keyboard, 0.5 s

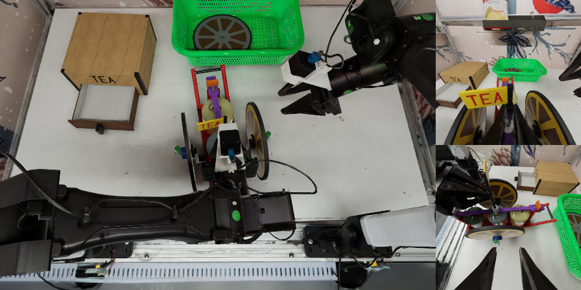R 139 482 270, -76 65 -6, -8 0 100, 34. L 13 493 206, -8 14 99, 100 0 8, 10. Camera 700, 0 94 34, 100 0 0

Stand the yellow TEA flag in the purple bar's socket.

L> a1 f1 x10
